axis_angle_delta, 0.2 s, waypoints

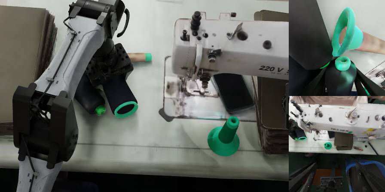R 273 -275 318, 50 -1 -86, 0 -100 1, 95. L 485 74 27, -2 -11 -99, 43 -90 9, 58. Camera -1 -4 849, 48 0 -88, 0 -100 0

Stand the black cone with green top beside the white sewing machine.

right position: 0.0 0.0 0.0
left position: 0.0 0.0 3.0; rotation: -0.46 -0.77 -0.44 5.9; gripper: 4.6
